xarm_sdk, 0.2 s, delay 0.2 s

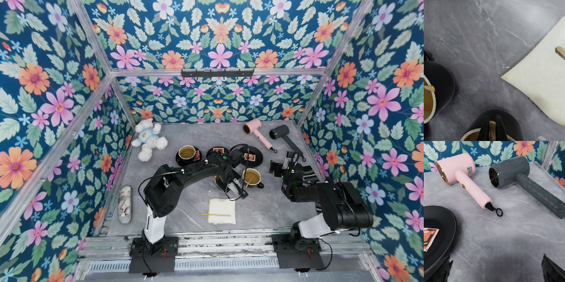R 369 -323 80, 91 -10 -41, -12 -99 -3, 96. L 225 -44 90, -8 -31 -95, -60 77 -20, 6. Camera -126 67 876, 64 -2 -77, -2 -100 0
right.set_servo_cartesian([368.7, -322.8, 80.2, -175.2, -65.7, -11.5])
right.set_gripper_position(850)
left.set_servo_cartesian([225.0, -44.3, 90.0, -168.0, -14.5, -145.2])
left.set_gripper_position(53)

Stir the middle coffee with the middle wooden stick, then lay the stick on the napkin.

right.set_servo_cartesian([368.8, -322.8, 80.3, -175.1, -65.7, -11.6])
left.set_servo_cartesian([219.2, -54.6, 114.3, -168.1, -25.1, -141.4])
left.set_gripper_position(0)
